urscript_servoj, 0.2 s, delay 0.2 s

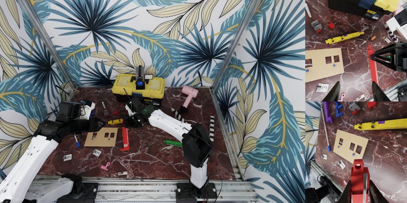R joints 46 107 88 -37 -18 37, 300 76 162, 14 60 -79, 29 -78 -55, 24. L joints -13 60 63 -54 17 -17, 260 192 243, 50 -42 -76, -16 -90 40, 49. Camera -109 -63 898, 62 -1 -79, 0 -100 2
servoj([0.7971, 1.8717, 1.5379, -0.6373, -0.3110, 0.6380]) # right
rq_move(188) # right
servoj([-0.2272, 1.0501, 1.1002, -0.9472, 0.3038, -0.2984]) # left
rq_move(118) # left

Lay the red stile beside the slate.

servoj([0.7153, 1.7727, 1.5208, -0.4767, -0.4307, 0.7130]) # right
rq_move(223) # right
servoj([-0.3820, 1.1154, 1.1667, -0.8512, 0.3274, -0.4368]) # left
rq_move(120) # left
